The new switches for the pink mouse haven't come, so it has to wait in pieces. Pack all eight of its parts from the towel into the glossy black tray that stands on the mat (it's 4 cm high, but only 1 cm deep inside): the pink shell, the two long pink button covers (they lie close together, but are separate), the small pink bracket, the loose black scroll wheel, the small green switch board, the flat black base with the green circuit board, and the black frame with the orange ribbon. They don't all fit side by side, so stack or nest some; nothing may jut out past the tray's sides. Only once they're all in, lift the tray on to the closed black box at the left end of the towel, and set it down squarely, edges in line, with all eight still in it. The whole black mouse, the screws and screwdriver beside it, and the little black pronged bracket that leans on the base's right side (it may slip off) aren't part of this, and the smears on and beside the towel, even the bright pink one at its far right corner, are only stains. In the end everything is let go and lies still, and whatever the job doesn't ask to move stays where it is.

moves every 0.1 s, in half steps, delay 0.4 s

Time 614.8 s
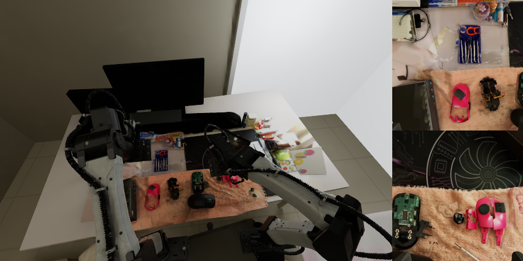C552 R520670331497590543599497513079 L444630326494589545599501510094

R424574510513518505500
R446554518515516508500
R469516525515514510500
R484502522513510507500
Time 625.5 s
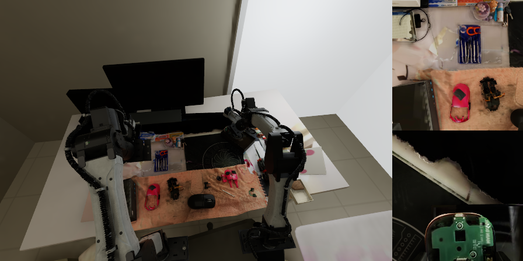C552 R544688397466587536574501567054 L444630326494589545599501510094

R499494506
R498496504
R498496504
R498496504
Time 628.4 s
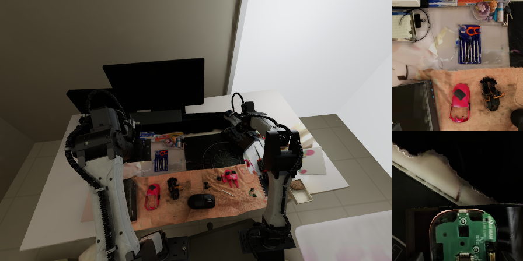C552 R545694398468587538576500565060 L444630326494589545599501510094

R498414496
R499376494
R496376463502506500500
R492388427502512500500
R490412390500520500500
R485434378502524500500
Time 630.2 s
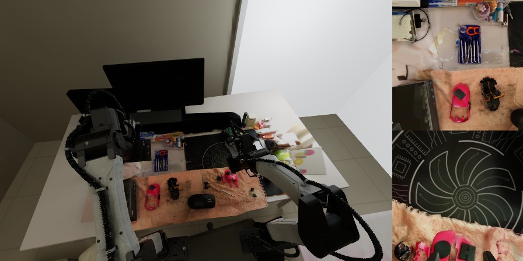C552 R538688340484590541593500536031 L444630326494589545599501510094

R515518496512534503500
R509498511514524503500
R500482518513514505500
R498482516512508503500
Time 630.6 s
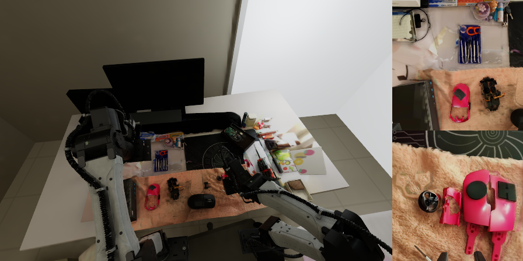C552 R536695323492590543597498523021 L444630326494589545599501510094

R501484512510506501500
R501486510508504501500
R499486508506502501500
R499488506
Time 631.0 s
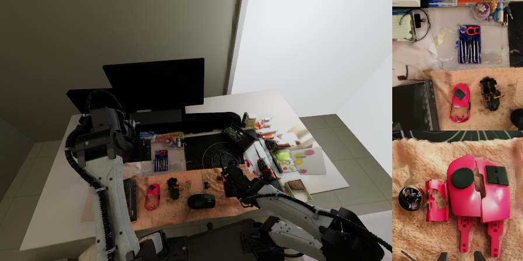C552 R538697323495589546599499514021 L444630326494589545599501510094

R498488504
R498490504
R496492504
R498496502
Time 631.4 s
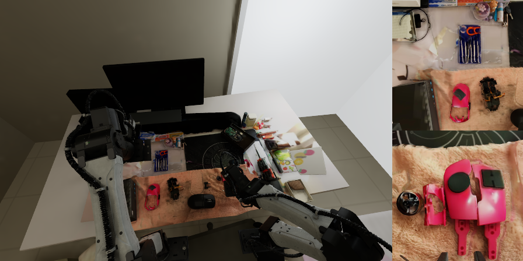C552 R538696324496588548599498512021 L444630326494589545599501510094

R498496502
R498496502
R498496502
R498496502
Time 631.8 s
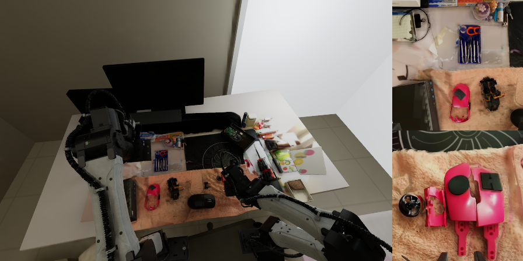C552 R538695324495587549599499512021 L444630326494589545599501510094

R498496502
R498496502
hold
hold
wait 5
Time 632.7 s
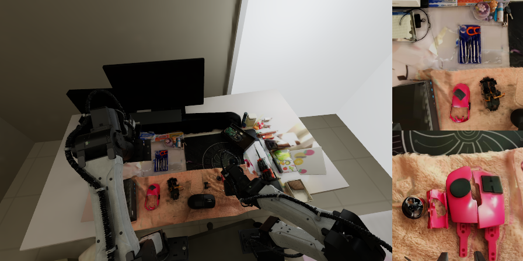C552 R538695325495587550599499512021 L444630326494589545599501510094

R504512498
R506524499
R506532499
R504542498
R507546495
R509544493
R507534495
R507528495
R507526495
R509526493
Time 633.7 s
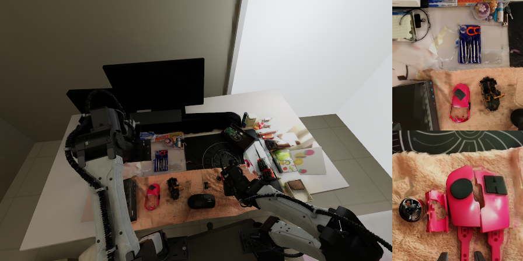C552 R537697325495587550599499512021 L444630326494589545599501510094

R509526491
R511526491
R509522491
R505514494
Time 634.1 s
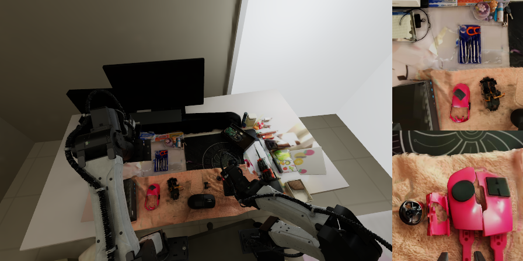C552 R537698325494586551599500512021 L444630326494589545599501510094

R498504498
hold
hold
R498504498
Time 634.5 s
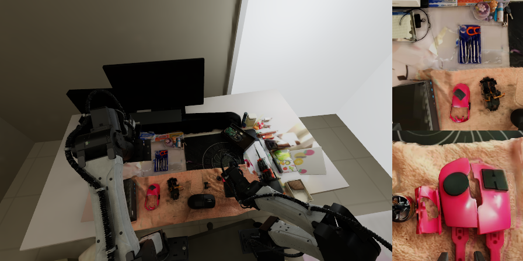C552 R539701324496587549599498512021 L444630326494589545599501510094

R500508498
R500508498
R500504498
R502504496
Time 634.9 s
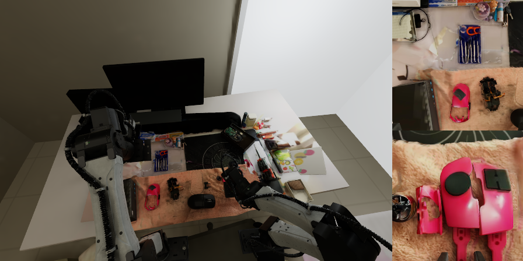C552 R538701325495587549599499512021 L444630326494589545599501510094

R502504496
R502504496
R502504496
R502504496
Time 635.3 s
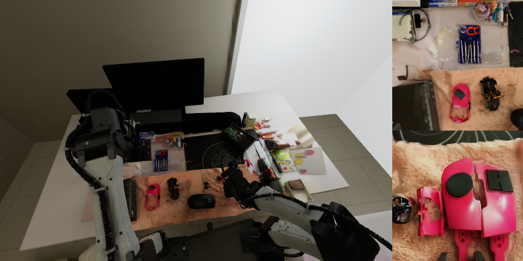C552 R538701325494587550599499512021 L444630326494589545599501510094

R502504496
R502504496
R502504496
R502502496
R502504496
R502502496
R502502496
R502502496
R502502496
R502502496
R502502496
R502502496
R502502496
R502502496
R502502496
R502502498
R502502498
R502502498
R502502498498500500479
R502502498498500500479
R502502498498500500492
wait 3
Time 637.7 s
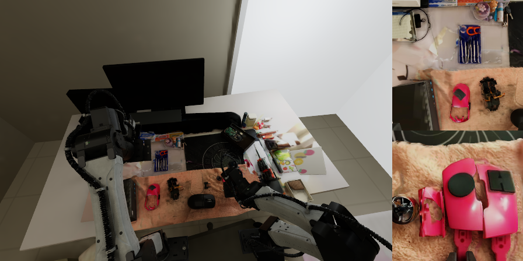C552 R537701325494586550599500513000 L444630326494589545599501510094

R502480498
R502460498
R504436502
R498412514
R496384554509490507500
